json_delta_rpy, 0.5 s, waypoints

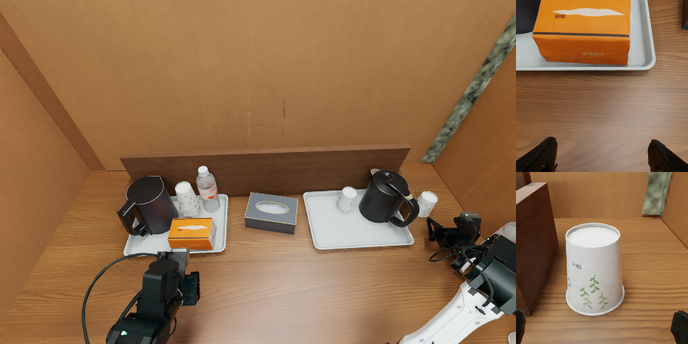R 411 -602 71, 98 -3 -20, -3 -100 -1, 87. L 216 233 153, 71 1 -70, 1 -100 0, 54. Camera -43 31 820, 69 0 -73, -2 -100 -2

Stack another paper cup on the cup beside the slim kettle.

{"right": {"position": {"x": 32.1, "y": 3.6, "z": -3.2}, "rotation": {"roll": 0.0, "pitch": -0.6, "yaw": 1.5}, "grip": 1.00}, "left": {"position": {"x": 0.1, "y": -0.1, "z": 0.0}, "rotation": {"roll": 0.0, "pitch": 0.0, "yaw": -0.1}, "grip": 0.62}}
